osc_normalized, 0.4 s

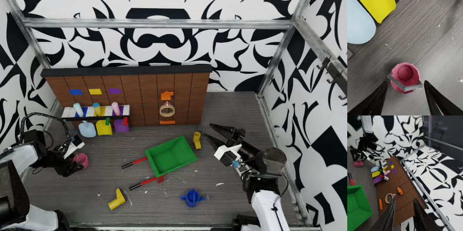R 241 -182 339, 51 84 16, 40 -40 82, 37. L 279 337 56, 36 -36 -86, -71 -71 0, 76. Camera -127 -58 870, 63 -2 -78, 0 -100 2

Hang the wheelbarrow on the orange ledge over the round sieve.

[0.000, 0.000, 0.000, 0.000, 0.000, 0.000, 0.19, -0.035, 0.039, 0.082, 0.000, 0.000, 0.000, -0.60]
